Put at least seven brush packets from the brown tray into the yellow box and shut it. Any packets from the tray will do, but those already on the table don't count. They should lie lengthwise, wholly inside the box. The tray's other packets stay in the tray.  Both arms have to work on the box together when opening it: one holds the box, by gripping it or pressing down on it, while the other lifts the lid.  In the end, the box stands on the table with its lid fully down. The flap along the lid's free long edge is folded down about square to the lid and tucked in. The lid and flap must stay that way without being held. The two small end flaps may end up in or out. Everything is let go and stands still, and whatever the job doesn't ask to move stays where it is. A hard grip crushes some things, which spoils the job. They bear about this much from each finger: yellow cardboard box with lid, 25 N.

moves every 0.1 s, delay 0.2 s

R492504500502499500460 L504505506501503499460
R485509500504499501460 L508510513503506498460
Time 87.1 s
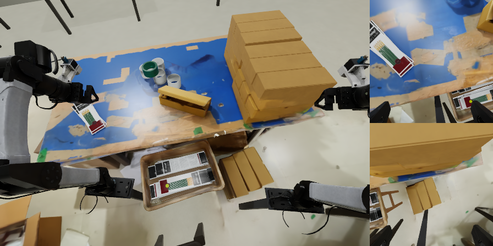C560 R617611330503588547600500494095 L393613345503591542600499493095

R468518499509497501460 L517521527506513495460
R456521498515497502460 L526528539510520493460
R444524500520497502460 L533532549514525491460
R441523505524498503473 L537532557517528490474
R440524511526500504490 L539530562519529489491
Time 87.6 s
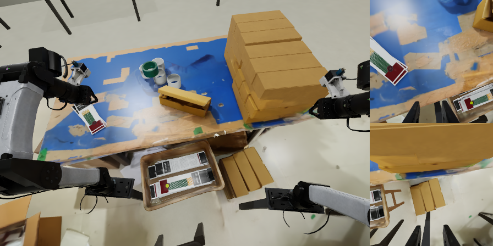C560 R605620327498586551600501502019 L397622351511590542599496483019

R441523515527502505500 L540528563520530488500
R442521520528504506500 L540526563521530488500
R442519524529505508500 L541526561521530488500
R442516529530506509500 L542526560522531488500
R441514532530505510500 L542526558521531487500
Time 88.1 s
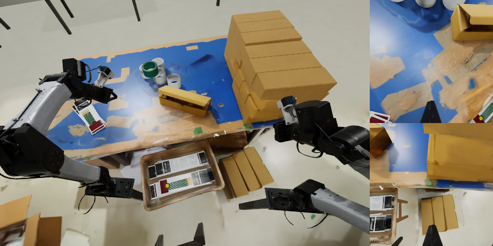C560 R577638325488573568598500518000 L409639371536581546587488453000

R439511537531504511500 L542526556521531487500
R437510540531503512500 L542524555521531487500
R436508542530502513500 L544519557523531487500
R434500543531500515500 L545517557524531487500
R437495541530499515500 L548519548520526488500
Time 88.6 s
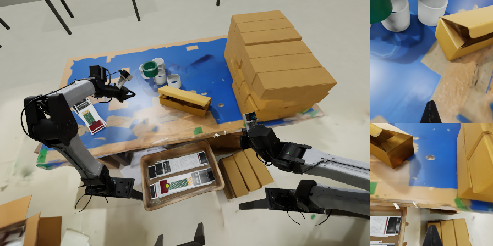C560 R553658332484555582597495523000 L422659392561569540565486426000

R440492537529498514500 L549521538516521490500
R450483531526498514500 L551522528512514492500
R458474527523499514500 L551521524509510494500
R475469518517500512500 L542516520507506495500
R487472511512501509500 L533512518505503495500
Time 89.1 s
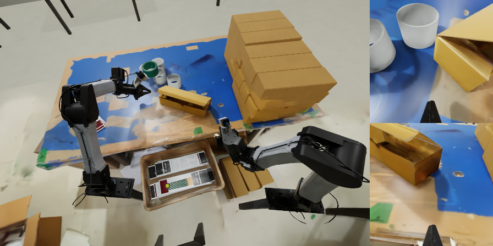C560 R532670343476534591596495527000 L438673409575557533544494410000

R494479506508501505500 L518503514504501496500
R496486504505501503500 L509498511503500497500
R497490503504501502500 L503495509503500497500
R497492502503501502500 L502496507502500498500
R497493502503501501500 L502497506
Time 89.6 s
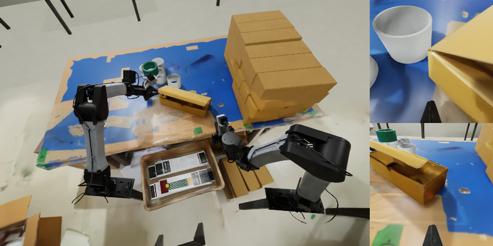C560 R527665346474522594596500527000 L449678412578554531540496408000

R498497501 L502498505
L502499504
R501502500
L501501499
hold
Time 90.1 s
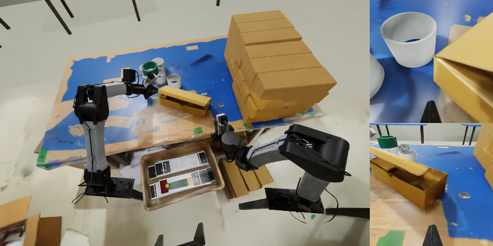C560 R527663347474519595597501526000 L449677414578553533540498408000

L501498499
L501498499
hold
hold
hold
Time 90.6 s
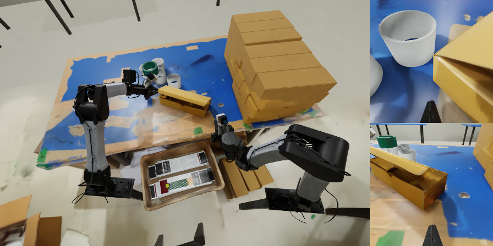C560 R527663347474519595597500526000 L449678414578553532540497408000

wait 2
L506500499
L512500497
L517500494
L521501490500501500500
L521503480500502500500
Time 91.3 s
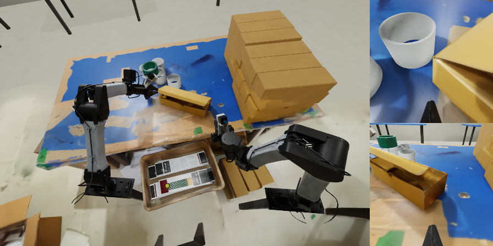C560 R527663347474519595597500526000 L450677414579552532540497408000

L519502474500503500500
L517497470501504499500
L519486471504505498500
L522478472506506497500
L524477471507507496500
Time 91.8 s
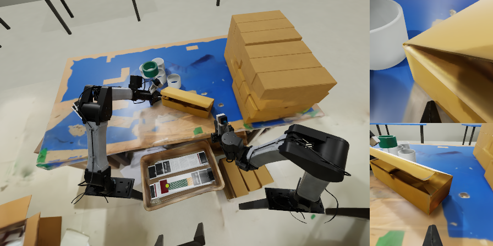C560 R527663347474519595597500526000 L458683405581553526535492407000

L526479470506508495500
L526482469505508495500
L526483470505508495500
L526482470504508496500
L524481474505507496500
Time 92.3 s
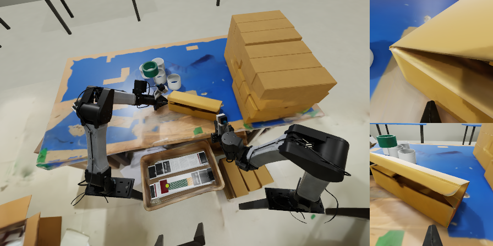C560 R527663347474519595597500526000 L467682394585549520527494404000

L522481476504506496500
L509479485504504497500
L497476493503502497500
L487472496503501498500
L482469493503501499500
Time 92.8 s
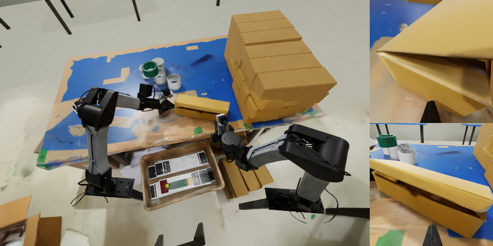C560 R527663347474519595597500526000 L475681386587546514519494402000

L478467482
L478466471
L479464460
L480462456
L481467461
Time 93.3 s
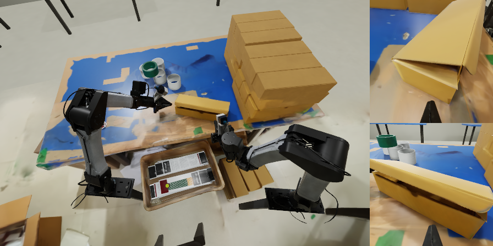C560 R527663347474519595597500526000 L470672383588544515519496402000

L483473466
L488486477
L492496483
L495500489
L495501490
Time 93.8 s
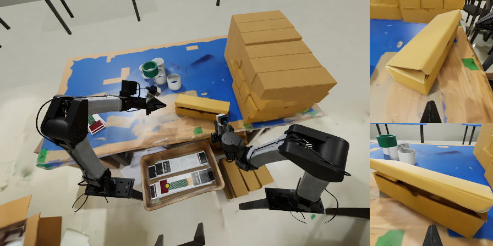C560 R527663347474519595597500526000 L464659372589543515518498402000

L496500491
L496499492
L497498494
L498496497
L498498499
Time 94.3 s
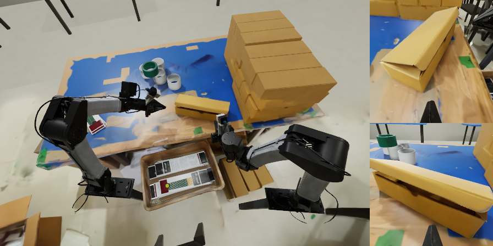C560 R527663346474519595597500526000 L464661370589544514517496402000

hold
hold
hold
hold
L504504506499501500500
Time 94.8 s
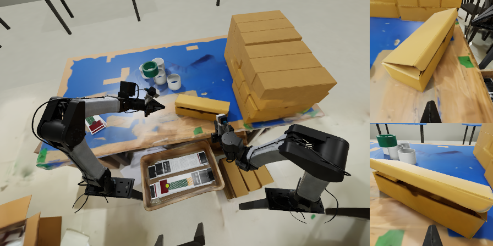C560 R527663346474519595597500526000 L463659369588544514517497402000

L508507512
L512511521500503500500
L516515528500504500500
L517516527500504500500
L518514522499504500500
L519510513499504499500
L519508509499503499500
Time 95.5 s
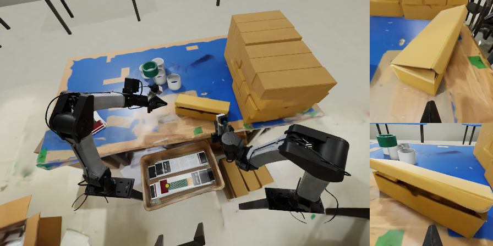C560 R527663346474519595597500526000 L466663377588545513516498401000

L519507505
L519505505
L520504507
L520503509
L519504510
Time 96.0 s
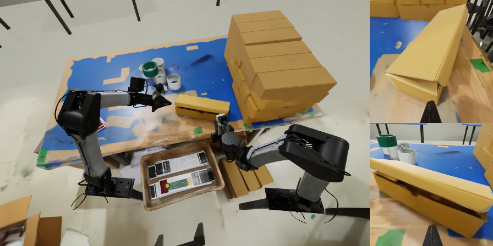C560 R527663346474519595597500526000 L471664379589544510512497401000

L518506510
R497501505 L513506510
R495502510500501500500 L509507510
R491502515500502501500 L507503512
R488503520500503501500 L507500513
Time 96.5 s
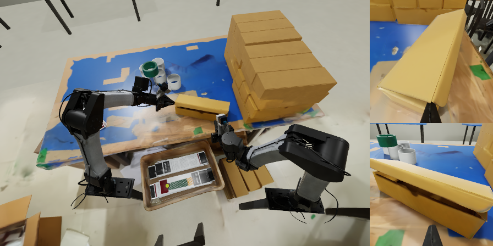C560 R527663346474519595596500526000 L476664379590543508511497401000

R489503522500503500500 L508497514
R491503522500504500500 L507496513
R492504521499504500500 L507500510
R492504520499504500500 L506504507
R496504515499503500500 L505507506
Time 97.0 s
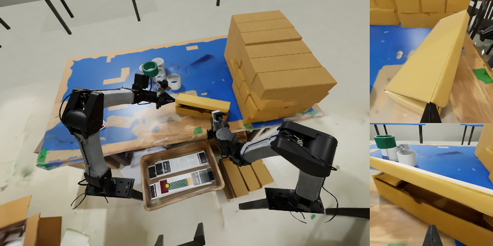C560 R522664352476519595597501524000 L477660381590543510511499401000

R499504510 L505507505
R501504506 L505507506
R500502505 L505507506
R500502505 L504507505
R500501504 L503506503
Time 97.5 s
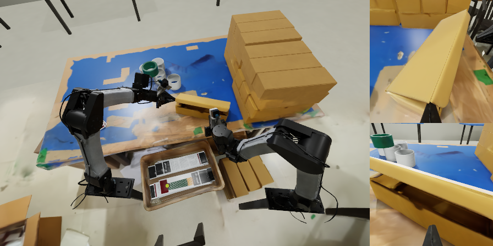C560 R521665356477520595597500523000 L477660382590543510512498401000

R500500503 L501503502
hold
hold
hold
hold
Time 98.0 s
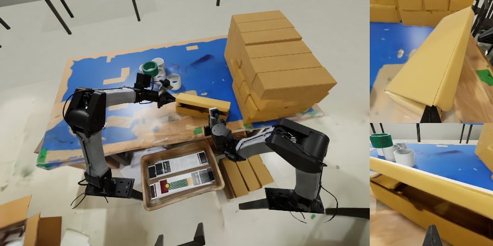C560 R520665357478520595597501522000 L478662383589544510513497401000

hold
hold
R500500507
R500500513
R500500519
R499500521
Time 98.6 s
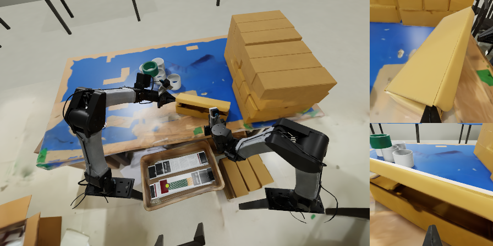C560 R521665358479520596598501521000 L478662383589544510513497401000

R496502520
R495502519500497498500
R495506510500496498500
R495509503499496497500
R496512497499496498500
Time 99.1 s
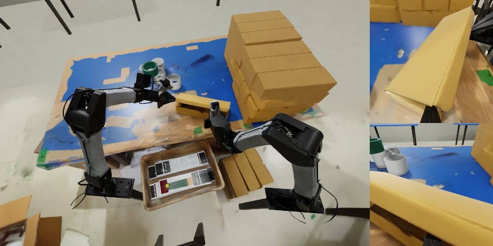C560 R522665367482519597598503518000 L478662383589544510513497401000

R495513495500496498500
R496513495500496498500
R496513495499497497500
R497513494498497496500 L505499503
R497513494497496495500 L509498506
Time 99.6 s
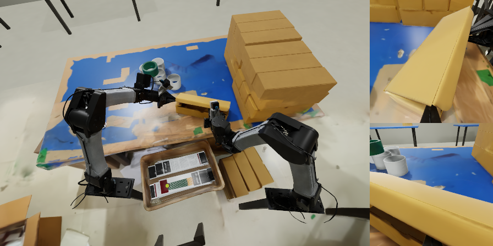C560 R521666368481517597598504518000 L478662383589544510513497401000

R498513494497497495500 L511494512500503500500
R497513494497496495500 L511490515499504501500
R498513494497497495500 L512484520499504501500
R500513495497498496500 L511482520498504501500
R500512496497498496500 L511486523497503501500
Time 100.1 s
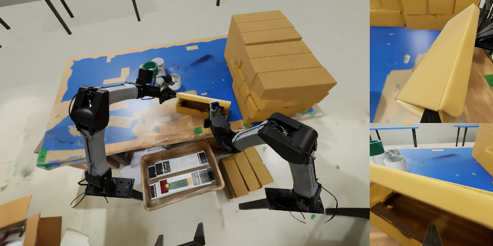C560 R521666368481516597598504518000 L481659389589544510512499401000

R501512496497498497500 L511492524495503501500
R501512496497498497500 L511501525494502501500
R501512497497499497500 L510508526494502501500
R501511497497499497500 L508514521494502501500
R501511498497500497500 L506516517494502501500
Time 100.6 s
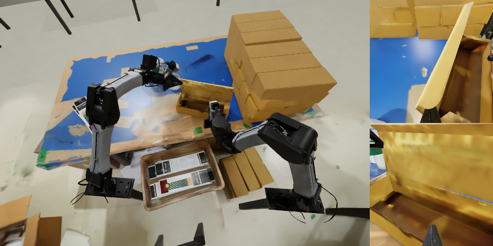C560 R521666368480516597598503520000 L486652404590543510511502401000

R501510498497500497500 L503514505494502501500
R501510498497500497500 L501509497494502501500
R501510498497500497500 L499505492495502500500
R501510498497500497500 L500501494497502500500
R501510498497500497500 L500501495
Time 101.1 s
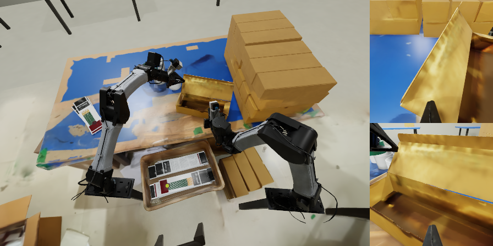C560 R521666367480516597598503520000 L489656411589545509510499401000

R501510498497500497500 L501501495
R501510498497500497500 L500502496
R501510498497500497500 L500502497
R501510498497500497500 L500502499
R501510498497500497500
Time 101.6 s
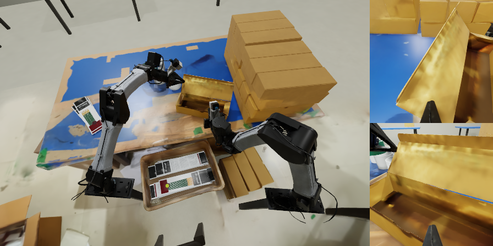C560 R521666367480516597598503520000 L489655410589545507509497400000

R501510498497500497500
R501510498497500497500
R501510498497500497500
R501510498497500497500 L500498501
R501510498497500497500 L500498500
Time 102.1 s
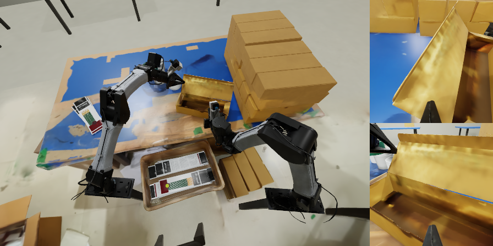C560 R521666367480516597598503520000 L489656409589545506508496400000

R501510498497500497500
R501510498497500497500
R501510498497500497500
R501510498497500497500 L503500493502502503500
R501510498497500497500 L505501486503505507500
R501510498497500497500 L508502474506509513500
R501510498497500497500 L512502465509513518500
R501503499497500497500 L516506456510516523500
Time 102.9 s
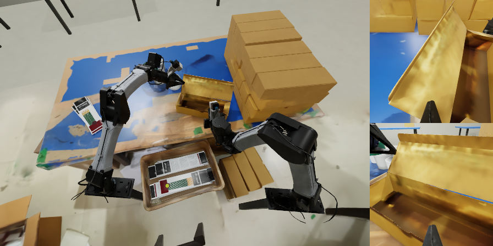C560 R521666367480516597598503520000 L489656408588547504506498400000

R501496501497500497500 L515509451510517526500
R501489498497500497500 L511515451510516527500
R501482496497500497500 L506524451508515529500
R504477485 L502529459506511525500
R507473474 L501525467506508520500
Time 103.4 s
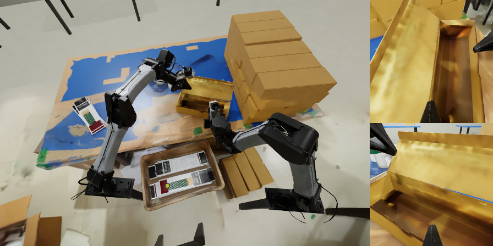C560 R521666367479518596598502521000 L499655392576565495483511402000

R509469459499502501500 L499527478505504513500
R510462452499503503500 L499523486505501508500
R509456451494506506500 L500513498508500502500
R510457452488509506500 L502506506509499499500
R513470452482511504500 L502497506509499498500
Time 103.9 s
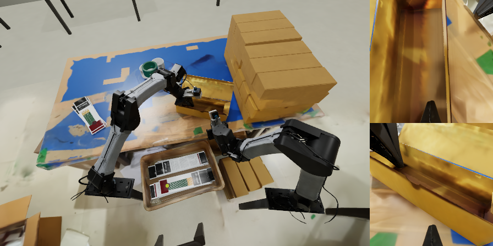C560 R524669351477534591596491527000 L500672378559580485470504405000

R516484451478511500500 L500492502507499499500
R516490452476511498500 L497489495505499500500
R516490451475511498500 L496486491505499500500
R514488450475511499500 L494485485504499501500
R512488448475511500500 L494485483503499501500
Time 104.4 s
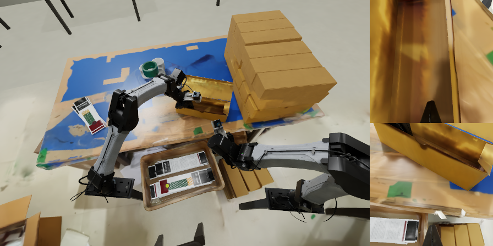C560 R527667331484558580596491526000 L501677379560579489471509405000

R509492450475510500500 L494484480503499501500
R507497452474510500500 L493483477504498500500
R502509460474509499500 L492483475504498500500
R496521467474508499500 L492483474504498500500
R489540478474507498500 L493483477504498499500
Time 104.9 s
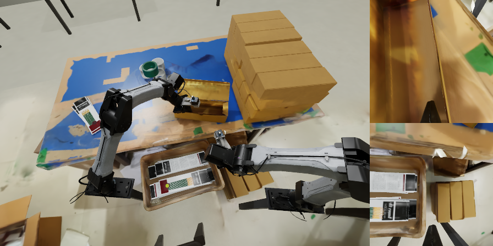C560 R533673308499586551596487523000 L498676370559580488469509405000

R483550487475507500500 L492486476504498500500
R476553496478506502500 L492487475503497500500
R471552503481506505500 L492487475503497500500
R467537508489503508500 L492488475503497500500
R467525511496501510500 L492488475503498500500
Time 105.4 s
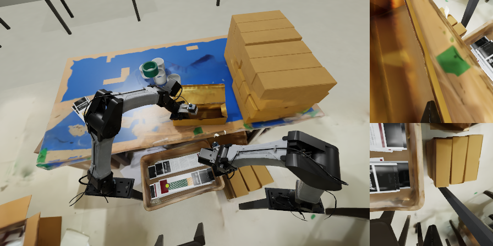C560 R537697296518598513595479521000 L495675359559580489469510405000

R469506514502500511500 L491489474503498500500
R471495516505500511500 L491490474503498500500
R473489518506500510500 L491491476503497500500
R475489518507501509500 L492492478503497500500
R477489518507501509500 L494493486502497500500
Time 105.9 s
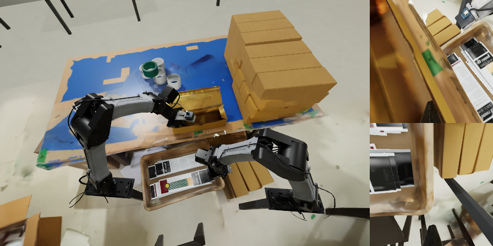C560 R534709294518598499596482522000 L492674348560580489469510406000

R479489518507501508500 L496493493502497501500
R482489516506501507500 L497494500502497501500
R487490513505500505500 L496494503502497501500
R493492508504500503500 L496494505502498501500
R496493505503500502500 L496494507502498501500
